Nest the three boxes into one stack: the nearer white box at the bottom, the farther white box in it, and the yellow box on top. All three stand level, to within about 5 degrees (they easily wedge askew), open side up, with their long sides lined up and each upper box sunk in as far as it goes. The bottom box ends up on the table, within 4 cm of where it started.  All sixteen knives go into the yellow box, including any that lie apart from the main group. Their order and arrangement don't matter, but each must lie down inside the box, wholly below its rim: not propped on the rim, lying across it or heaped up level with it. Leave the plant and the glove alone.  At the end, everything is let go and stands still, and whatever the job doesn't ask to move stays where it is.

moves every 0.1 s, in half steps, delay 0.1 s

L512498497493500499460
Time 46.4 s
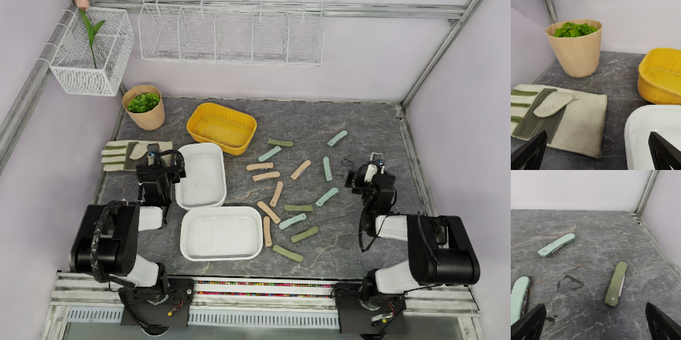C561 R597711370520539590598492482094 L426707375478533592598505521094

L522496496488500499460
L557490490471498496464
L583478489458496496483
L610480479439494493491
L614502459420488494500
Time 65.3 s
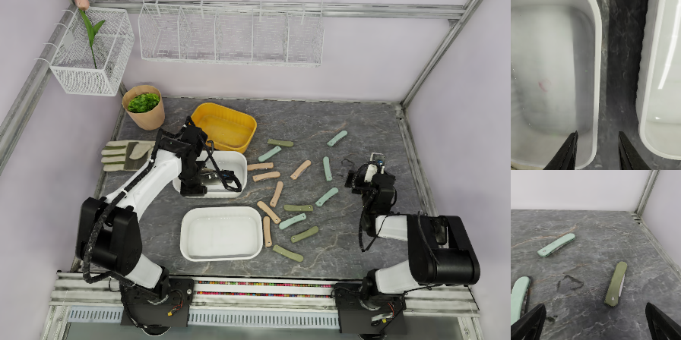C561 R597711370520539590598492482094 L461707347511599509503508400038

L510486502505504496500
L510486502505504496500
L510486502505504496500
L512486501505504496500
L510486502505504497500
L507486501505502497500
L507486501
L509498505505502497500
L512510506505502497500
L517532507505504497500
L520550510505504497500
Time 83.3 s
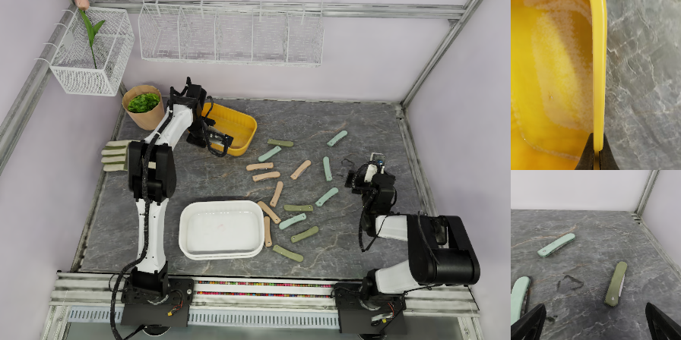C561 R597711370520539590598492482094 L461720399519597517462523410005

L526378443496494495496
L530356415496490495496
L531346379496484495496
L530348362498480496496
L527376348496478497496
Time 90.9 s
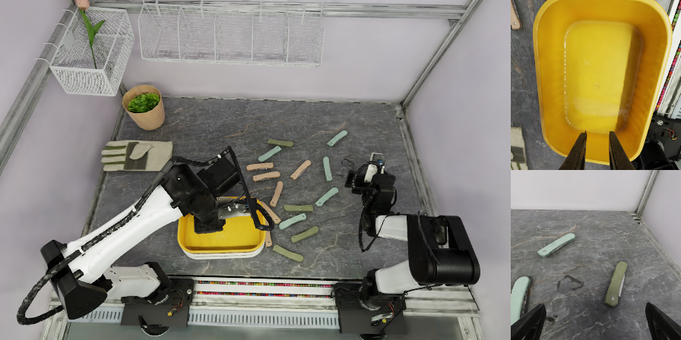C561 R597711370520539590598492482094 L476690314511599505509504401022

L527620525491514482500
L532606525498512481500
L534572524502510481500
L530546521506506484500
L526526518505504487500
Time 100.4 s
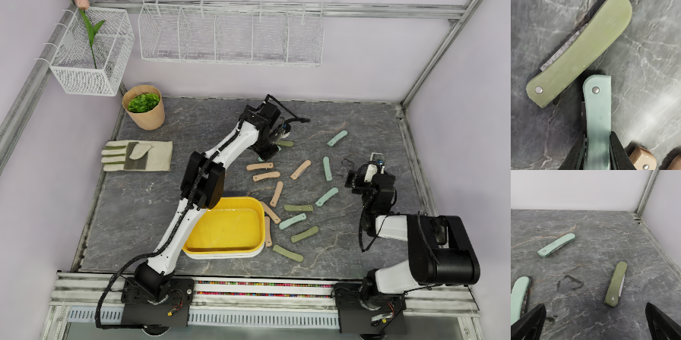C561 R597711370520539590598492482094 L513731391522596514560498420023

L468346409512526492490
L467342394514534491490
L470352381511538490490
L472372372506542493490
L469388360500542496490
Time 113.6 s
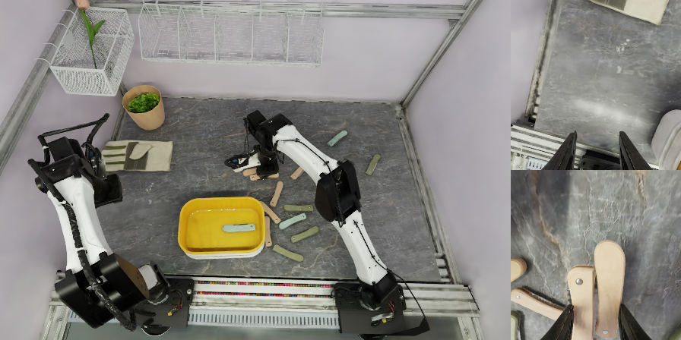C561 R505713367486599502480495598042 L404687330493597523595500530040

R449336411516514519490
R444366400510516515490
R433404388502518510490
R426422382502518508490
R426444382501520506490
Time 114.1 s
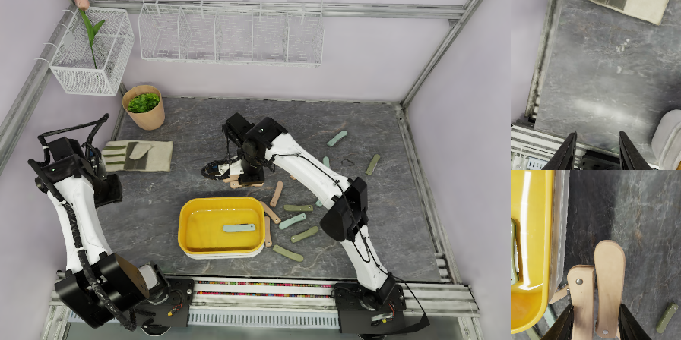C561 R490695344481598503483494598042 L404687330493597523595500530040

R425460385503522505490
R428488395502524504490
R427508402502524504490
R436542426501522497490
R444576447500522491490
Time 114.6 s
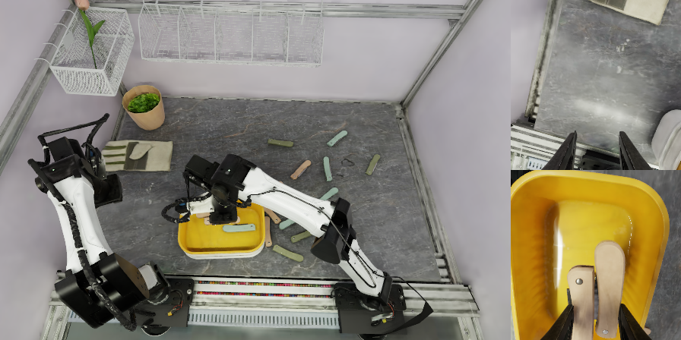C561 R475696316483599498488500599042 L404687330493597523595500530040

R462588480501518488490
R473580504505516491490
R483548519507512497490
R487526524509510500490
R491508522510506502490
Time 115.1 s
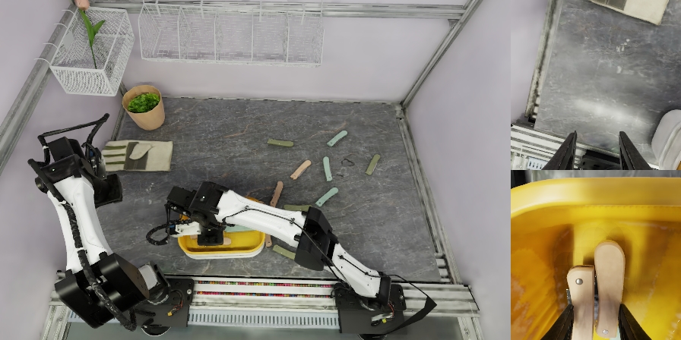C561 R471713310494600495494505600042 L404687330493597523595500530040

R491498522510504506490
R491490522510504506490
R490488520510504506490
R492486520510504506490
R492486520510502506490
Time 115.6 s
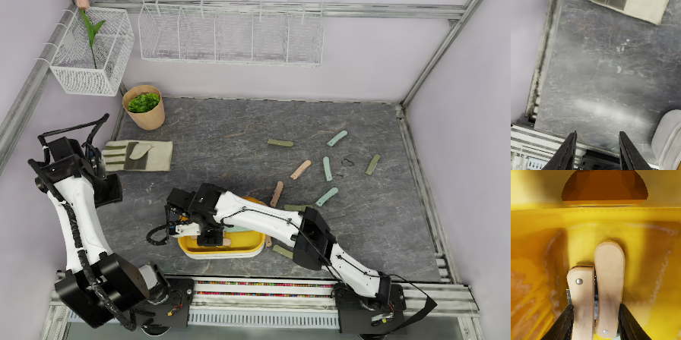C561 R471715311495600495495505600042 L404687330493597523595500530040

R492486520510502506490
R492488521510502506490
R492486521510502506490
R492486520510502506490
R492486520510502506490
R492486520510502506490
R492486521510502506490
R492472521511502510518
R492460520510502513518
R505420515511504519513
R520382510513506523500
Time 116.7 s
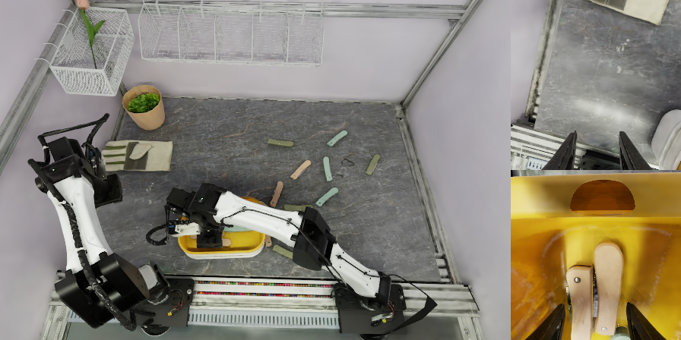C561 R471715311494600496495504600059 L404687330493597523595500530040

R564360500512514525500
R599350495512522525500
R636380488511528523500
R641408488509532524500
R646446490510534526500
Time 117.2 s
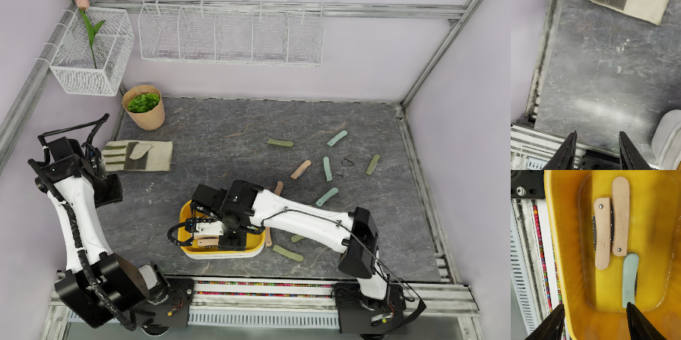C561 R493695304487599499504502600059 L404687330493597523595500530040

R643464494511536528500
R638488496513538532500
R633504496515538535500
R615544505515538537500
R596576510515536537500
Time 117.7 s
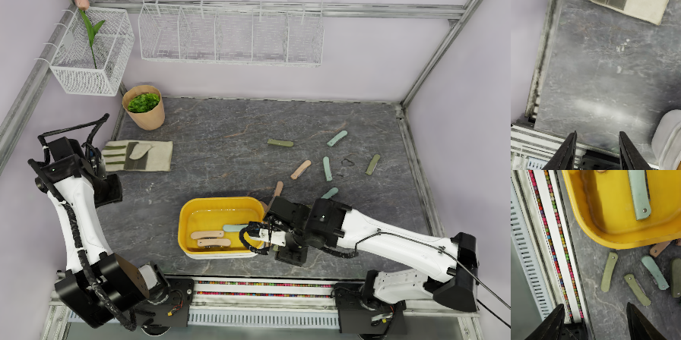C561 R527697298477597504524501597059 L404687330493597523595500530040

R555600523515532533500
R519608531515526531500
R479588539516518528500
R456568543516514528500
R443534543516510528500
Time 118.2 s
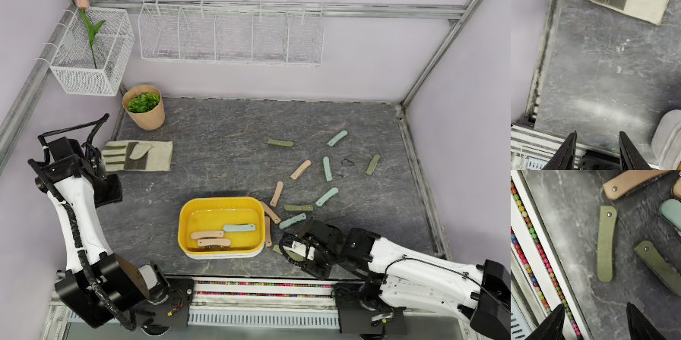C561 R539721297473596509537502593059 L404687330493597523595500530040

R448518540514508524500
R460498532512506521500
R470490525511504519500
R481488520510504515500
R485492516508504512500
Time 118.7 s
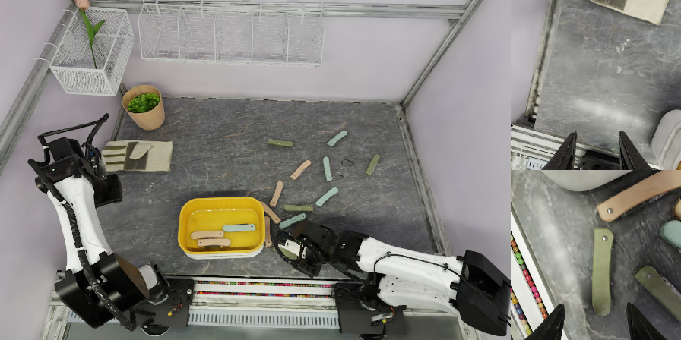C561 R534725300467594513538501592059 L404687330493597523595500530040

R489492514507504510500
R491492513507504510500
R493494514506504508500
R493494514506504508500
R493494514506504508500
R493494512506504508500
R493494512506504508500
R493494512506504508500
R493494514506504508500
R493494514506504508500
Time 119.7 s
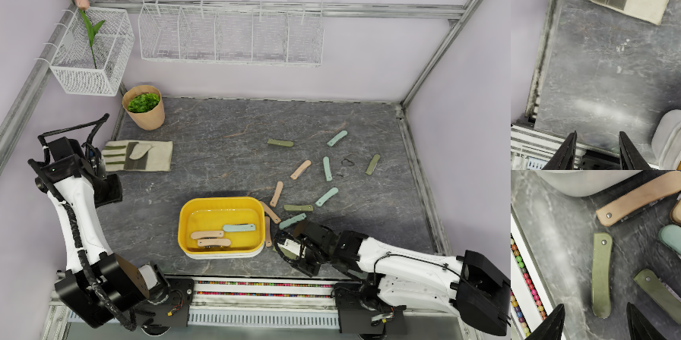C561 R534725300466593513539501592059 L404687330493597523595500530040

R494492512506504508500
R494492512505504506500
R496494511505504506500
R496492511505504506500
R496492511505504506500
R492500515505502506480
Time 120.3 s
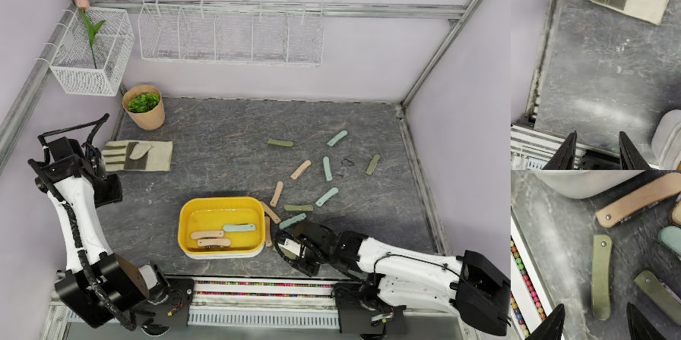C561 R533725301466593514539501592059 L404687330493597523595500530040

R488506521505502506480
R483520524505502506489
R480530523505502506500
R476528520505500506500
R476520520506500508500
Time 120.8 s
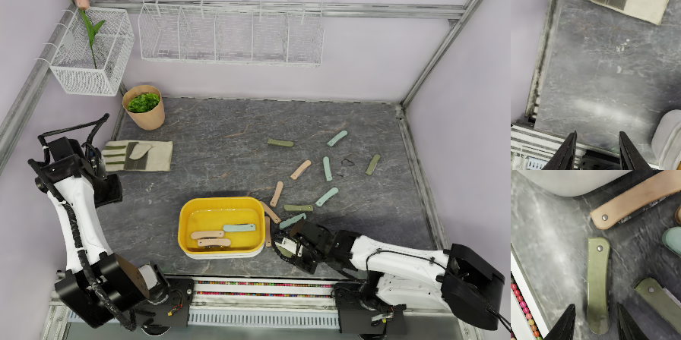C561 R533730302468594513540501592039 L404687330493597523595500530040

R476508520508500512500
R479502517508500512500
R485498514507500510500
R488496512505500506500
R492496511505500506500
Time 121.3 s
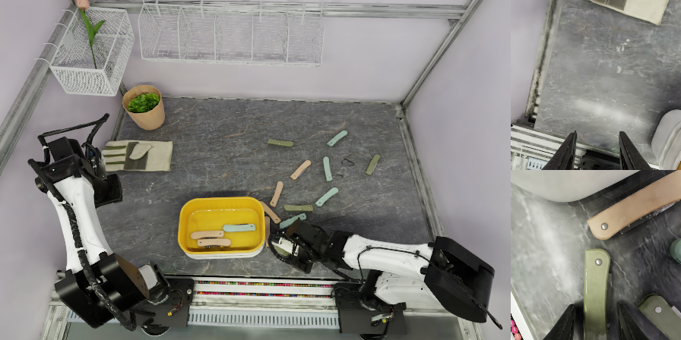C561 R530732303465593514540501592039 L404687330493597523595500530040

R494496510504500505500
R494494510505500506500
R495494509504500505500
R495494509504500505500
R495494509504500505500
R495494509504500505500
R495494509504500505500
R497496508
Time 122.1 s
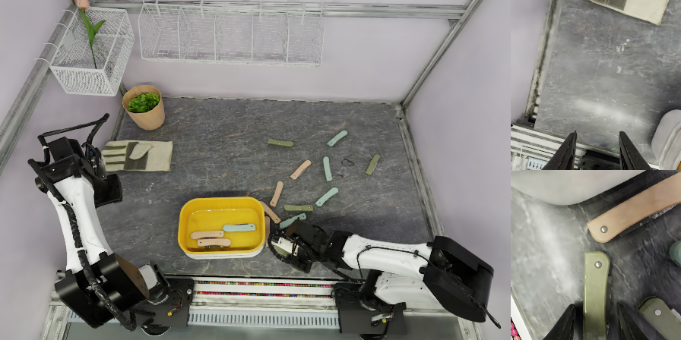C561 R530732304465592515540501592039 L404687330493597523595500530040

R498496505
R499496503
R497496504
R499496503
R499496503
R499496503
R499496503
R499496503
R499496503
R499496503
R499496503
R499496503501500502468
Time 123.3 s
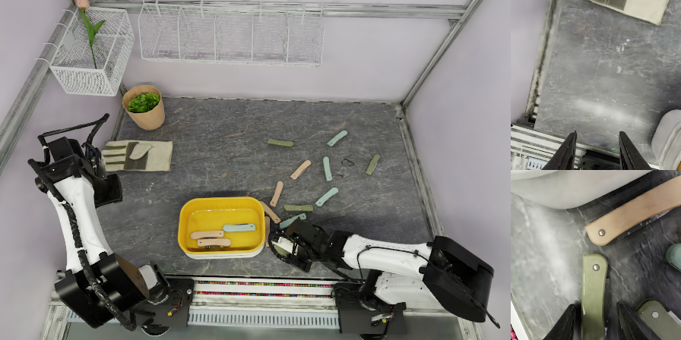C561 R529732304464592516540500592039 L404687330493597523595500530040

R499498503501500502468
R500498500501500502484
R500500500500500500485
R499498498500500500485
R502484499
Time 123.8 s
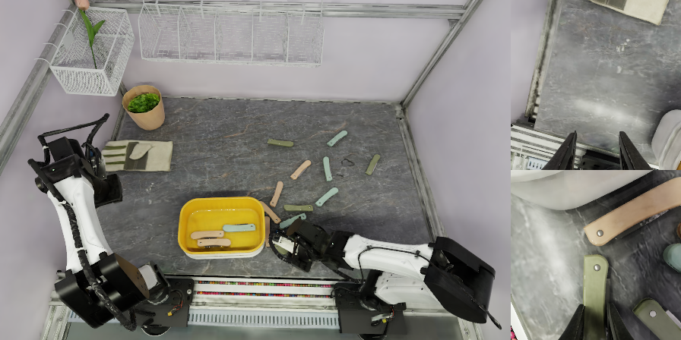C561 R530732305463592516540500592022 L404687330493597523595500530040

R505472497
R513430494
R518394491
R523354489
R536338483
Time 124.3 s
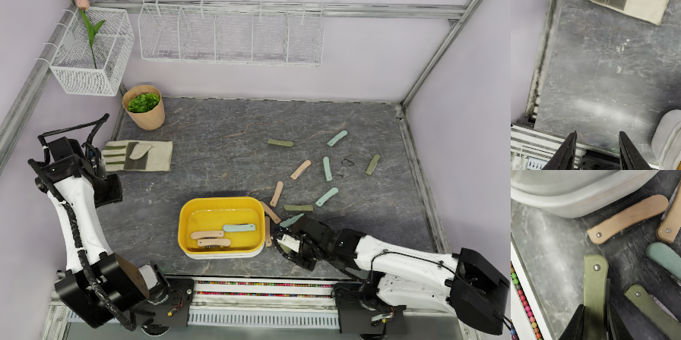C561 R530717305459589519540499592023 L404687330493597523595500530040

R527346483492496488490
R510358484490492483490
R454412502489482481490
R406458516490474483490
R369504527492468484490
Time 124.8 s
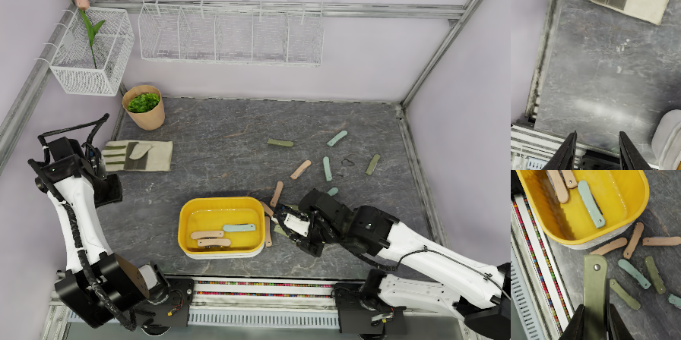C561 R523688308459589517536499593023 L404687330493597523595500530040

R348516530495464489490
R335508534499462498490
R325502541501462506490
R323508542501462506490
R326518539500462504490
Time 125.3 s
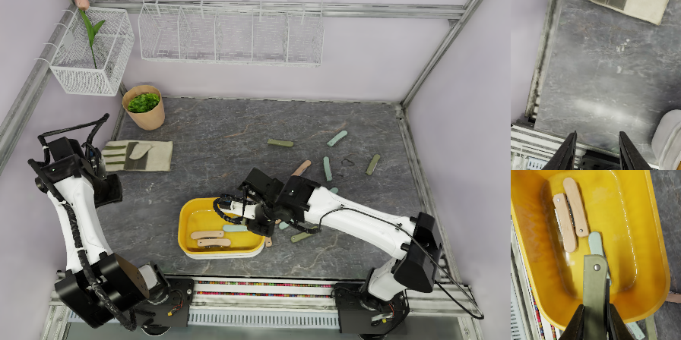C561 R491694319463593506516500599023 L404687330493597523595500530040

R345540527498464501490
R368560516497468499490
R418580499496476495490
R453588489493482494490
R476570483494488496490
